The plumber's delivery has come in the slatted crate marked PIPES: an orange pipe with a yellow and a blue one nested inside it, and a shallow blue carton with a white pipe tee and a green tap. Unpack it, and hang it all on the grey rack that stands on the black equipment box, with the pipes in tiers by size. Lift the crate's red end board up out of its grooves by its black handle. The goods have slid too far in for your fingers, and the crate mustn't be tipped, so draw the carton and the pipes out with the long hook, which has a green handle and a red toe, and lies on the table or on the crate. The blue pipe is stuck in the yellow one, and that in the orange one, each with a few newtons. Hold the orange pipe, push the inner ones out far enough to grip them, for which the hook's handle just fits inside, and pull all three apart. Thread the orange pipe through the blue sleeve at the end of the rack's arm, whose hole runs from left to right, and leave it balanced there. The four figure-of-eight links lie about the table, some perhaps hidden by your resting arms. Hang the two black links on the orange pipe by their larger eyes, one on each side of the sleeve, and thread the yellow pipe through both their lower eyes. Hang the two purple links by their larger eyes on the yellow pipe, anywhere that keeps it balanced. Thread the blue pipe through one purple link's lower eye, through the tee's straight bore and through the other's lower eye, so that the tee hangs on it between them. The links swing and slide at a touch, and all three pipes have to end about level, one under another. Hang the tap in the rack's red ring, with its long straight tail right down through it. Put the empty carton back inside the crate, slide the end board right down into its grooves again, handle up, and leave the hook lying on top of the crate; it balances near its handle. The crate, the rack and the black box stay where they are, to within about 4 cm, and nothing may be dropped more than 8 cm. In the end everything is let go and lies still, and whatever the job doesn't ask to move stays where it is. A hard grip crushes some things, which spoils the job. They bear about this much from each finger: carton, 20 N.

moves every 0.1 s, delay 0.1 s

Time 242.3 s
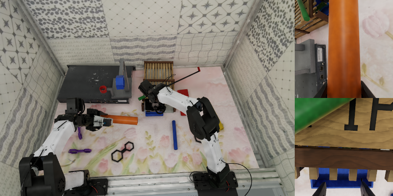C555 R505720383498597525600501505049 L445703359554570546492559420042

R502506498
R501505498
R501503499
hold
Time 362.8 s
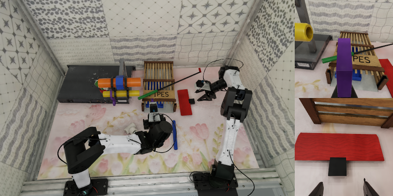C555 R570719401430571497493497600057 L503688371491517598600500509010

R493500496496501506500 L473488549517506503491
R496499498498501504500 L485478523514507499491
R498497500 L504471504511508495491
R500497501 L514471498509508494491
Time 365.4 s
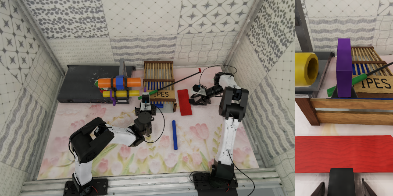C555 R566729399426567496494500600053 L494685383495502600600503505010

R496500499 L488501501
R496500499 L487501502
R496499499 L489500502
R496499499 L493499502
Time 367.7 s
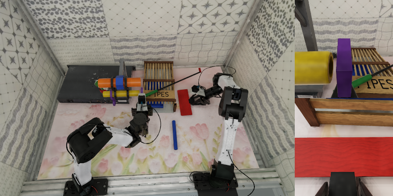C555 R564729399426567496494500600042 L490685383496500600600502504010

R500499500500500500495
R500500501500500500495
R500501501500500500495
R500501501500500500495
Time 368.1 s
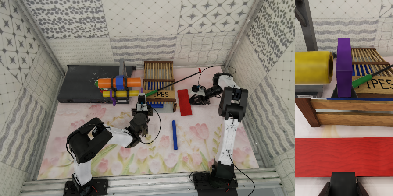C555 R564729399426567496494500600037 L490685383496500600600502504010

R500501501500500500495
R500501500500500500495
R500501500500500500495
R500501500500500500495
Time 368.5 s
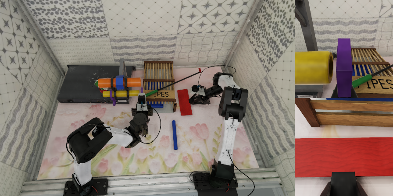C555 R564729399426567496494500600034 L490685383496500600600502504010

R500501500500500500509
hold
hold
hold
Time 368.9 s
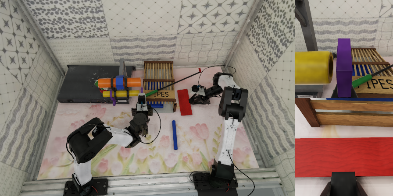C555 R564729399426567496494500600034 L490685383496500600600502504010

R503499500498501492500
R506497500497502484500
R505489498496503474500
R505481497497504466500
R500477489497506463500
R495476484498506463500
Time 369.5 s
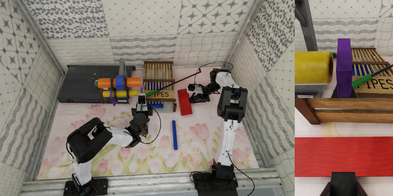C555 R564724398443582495495503600034 L490685383496500600600502504010

R492476479498507464500
R491477479498507465500
R489479481499506468500
R487479481499505471500
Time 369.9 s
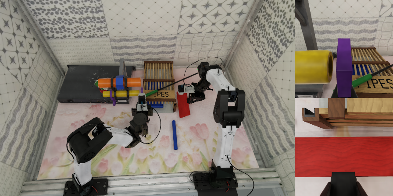C555 R558715392474596495497504600034 L490685383496500600600503504010

R484486486499503483500
R481490493500502494500
R484489500502502505500
R483485505503501512500
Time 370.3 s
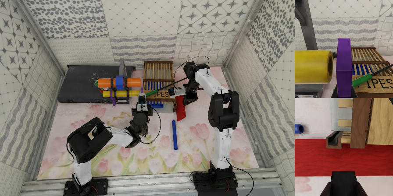C555 R551712387491599494498506600034 L490685383496500600600503504010

R480483506504501517500
R473480507505500522500
R473480507506500524500 L500499500
R472480508506500525500
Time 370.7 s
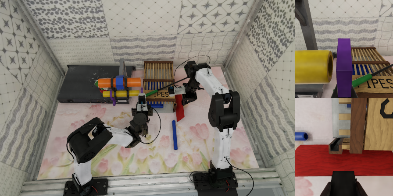C555 R548710387481598493499506600034 L490685383496500600600503504010

R475482508507499525500 L495499500501500500491
R477486507506499524500 L491499501
R481490505505499521500 L486499501
R483491504505499519500 L484495502
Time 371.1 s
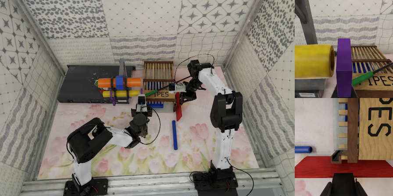C555 R543707387464593495500505600034 L489687382495501600600505505010

R485491504505499515500 L489490502503501497491
R486491504505498512500 L494485501504501496491
R488491505505498510500 L499481500504501495491
R489491505505498509500 L499481500504501495491
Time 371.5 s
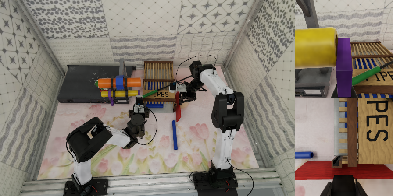C555 R542707387457590495500505600034 L486690383495503600600507505010

R490491504505499508500 L499481500504501495491
R491492504504499508500 L499481500504501495491
R492492504504499506500 L498483500504501496491
R494494504503499505500 L498487500503500497491
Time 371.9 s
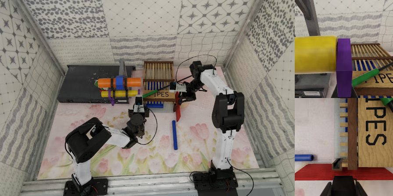C555 R540706387453588496499503600034 L486687383496501600600504504010

R497496503502499503500 L498494500
R499498502
hold
hold
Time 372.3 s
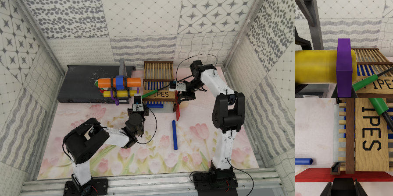C555 R539705388450586498498502600034 L486685383496499600600502504010

hold
R502501500
R502501500
R502501500
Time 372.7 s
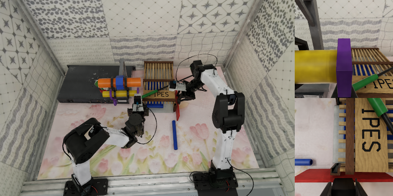C555 R539705388449586498498501600034 L486685383496499600600503504010

R502501500
R502501500
R502501500
R502501500
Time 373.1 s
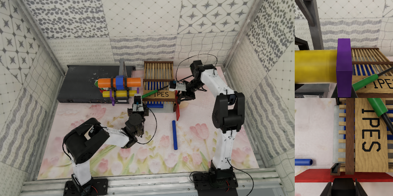C555 R539705388449586498498501600034 L486685383496499600600503504010

R502501500
R502501500
R502501500
R502502499
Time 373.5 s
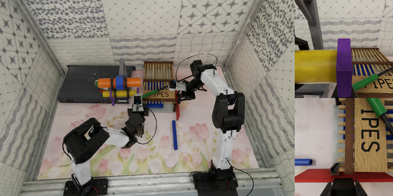C555 R539704388449586498498501600034 L486685383496499600600503504010

R502502499
R501503498
R501502499
R501502499
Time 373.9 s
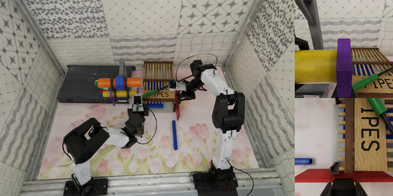C555 R539705388450587498498501600034 L486685383496499600600503504010

R500502499
hold
hold
hold
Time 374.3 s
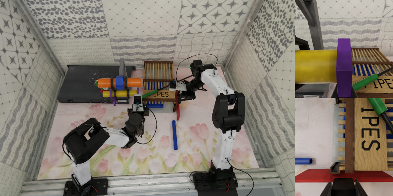C555 R539705388450587498498501600034 L486685383496499600600503504010

hold
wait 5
L497501500500502499491
L493501500499503498491
L488499501500502498491
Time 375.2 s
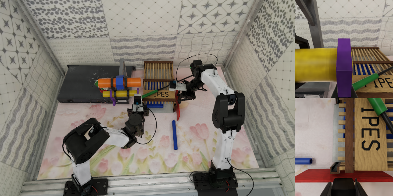C555 R539705388450587498498501600034 L485686382496500600600504504010

L487495501501502497491
L489496501
L491497501
L492497501
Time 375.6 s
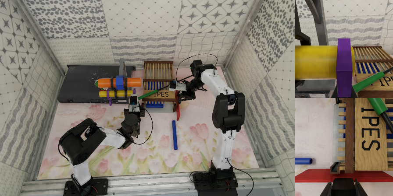C555 R539705388450587498498501600034 L480686383497500600600504503010

L491496501
L491497500500500498491
L490497500
L494498501
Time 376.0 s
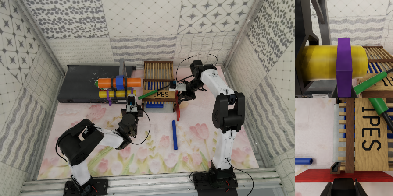C555 R539705388450587498498502600034 L478686382497500600600503503010

L496500501
hold
hold
hold
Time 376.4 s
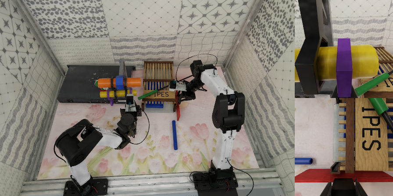C555 R539705388450587498498502600034 L477686383496500600600503504010

R504503500501500497500
R508505501501500495500
R509508501501501493500
R509508502501501491500
R505509501501501490500
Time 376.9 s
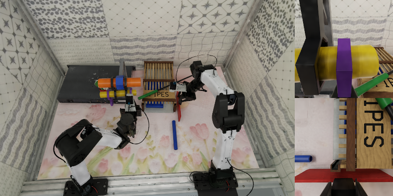C555 R541707388454589497498502600034 L477686383497500600600502503010

R501508501500501489500
R497506501500501487500
R494506501499501484500
R494505501499501484500
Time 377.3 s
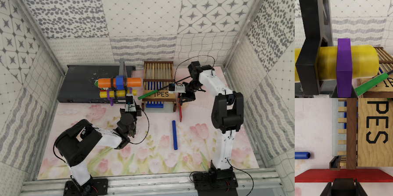C555 R540708388463593498499501600034 L477686383497500600600502503010

R494505502499501486500
R495504502499501488500
R497504501499501491500
R496504502499500492500
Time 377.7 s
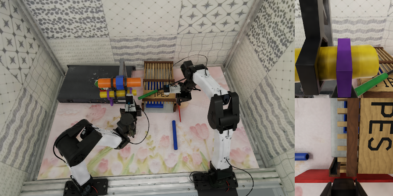C555 R538709388473596498498501600034 L477686383497500600600502503010

R495503502499500492500
R495503502499500493500
R497503502500500494500
R498502502500500496500
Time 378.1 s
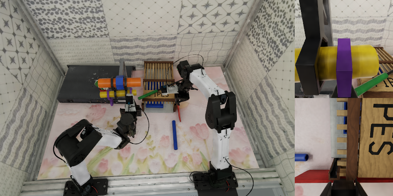C555 R537709388477597498498502600034 L477686383497500600600502503010

R499502501500500497500
R499502502
R499502502
R500502501
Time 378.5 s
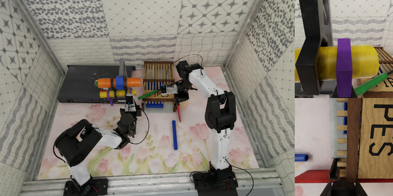C555 R536710388478598498498502600034 L477686383497500600600502503010

hold
hold
hold
hold
R500501501500500500514 L500500500500500500515
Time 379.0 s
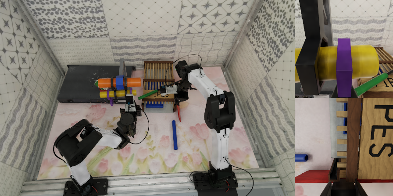C555 R536710388479598498498502600034 L477686383497500600600502503010

R500501501500500500514 L500500500500500500515
R499500501500500501509 L500500500500500500513
R498495501 L501498500
R498493501 L501497500
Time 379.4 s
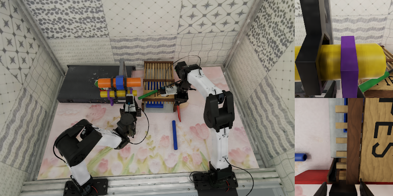C555 R537712388481598497499503600047 L477686383497501600600503503023

R498494501 L501497500
R498494501 L501497500
R498494501 L501497500
R498494501 L501497500
R498494501 L501497500
R499495500 L501497500
R499495500 L501497500
R499496500 L501498500
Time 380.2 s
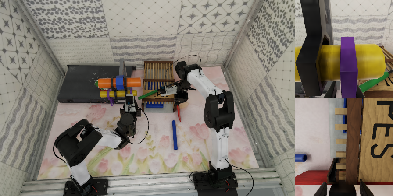C555 R536711388480598497498503600047 L477686383497501600600503503023

R500496500
R500497500
R500498500
hold
